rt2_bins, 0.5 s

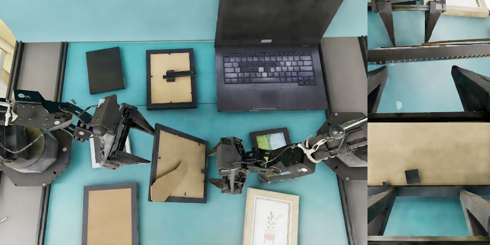R -54 -42 29, 6 71 -71, 100 -8 0, 65. L -23 114 180, -27 -87 -42, -96 23 13, 65. Camera -161 32 830, 29 0 -96, -2 -100 0

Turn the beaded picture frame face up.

0 133 182 130 135 127 128 0 130 154 142 121 109 149 0
